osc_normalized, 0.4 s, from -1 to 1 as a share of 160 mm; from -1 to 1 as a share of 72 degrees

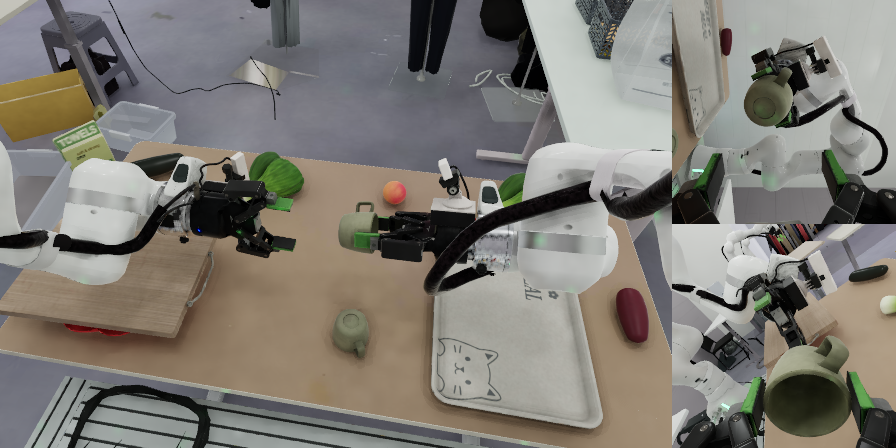R 456 -44 206, 8 98 -16, 88 -15 -45, 67. L 443 65 210, -3 -100 0, 5 0 100, 81. Camera -1 -71 744, 65 10 -75, 16 -99 0

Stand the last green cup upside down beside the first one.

[-0.045, 0.002, 0.049, 0.104, -0.053, 0.051, 0.34, -0.005, -0.160, 0.002, 0.000, 0.000, 0.000, -1.00]
